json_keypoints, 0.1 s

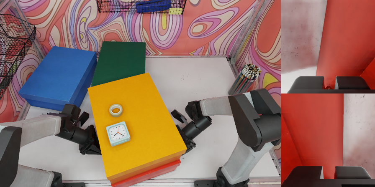R 115 -143 50, -40 71 -58, 9 -60 -80, 0. L 132 140 56, -7 -72 -69, 39 -65 65, 0. Camera -110 3 768, 60 -1 -80, -2 -100 1
{"right": {"points": [163.2, -228.5, 119.0, 114.2, -137.0, 57.9, 116.0, -148.9, 42.0]}, "left": {"points": [141.2, 227.1, 138.5, 136.4, 133.8, 62.5, 128.5, 146.9, 49.6]}}

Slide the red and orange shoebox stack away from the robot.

{"right": {"points": [155.2, -256.3, 124.2, 115.5, -159.9, 64.0, 118.2, -171.1, 47.6]}, "left": {"points": [143.7, 201.8, 143.4, 139.7, 107.7, 68.4, 131.8, 120.6, 55.3]}}
